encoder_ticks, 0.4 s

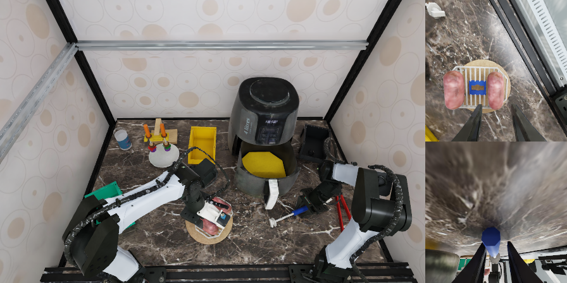R joints -12 101 52 -56 -19 53, 224 -297 16, -17 38 -91, -93 -37 1, 34. L joints -45 87 64 -63 17 78, 160 76 120, -17 -26 -95, -84 54 0, 47. Camera -121 58 884, 63 -2 -78, -2 -100 1
1912,3200,2639,1416,1827,2648,34,1531,3043,2778,1333,2247,2935,47

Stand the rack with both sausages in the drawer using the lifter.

1912,3202,2639,1416,1827,2648,34,1654,2876,2712,1315,2231,2728,48
